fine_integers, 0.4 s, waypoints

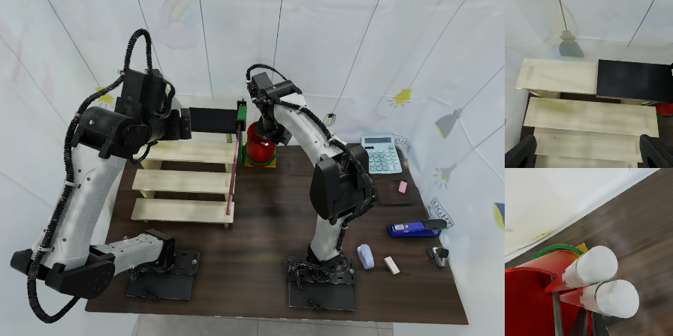R 346 -84 181, 28 -10 -96, -42 -91 -2, 4. L 258 192 343, 70 6 -71, 8 -100 -1, 93. Camera -166 -42 855, 51 3 -86, 6 -100 0
34624,-8397,18052,29948,-6614,4561,434,25825,19201,34261,-28722,-1183,-11738,9319

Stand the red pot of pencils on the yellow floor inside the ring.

34738,-8043,16942,29631,-6631,4616,0,25813,19204,34269,-28726,-1179,-11728,9399
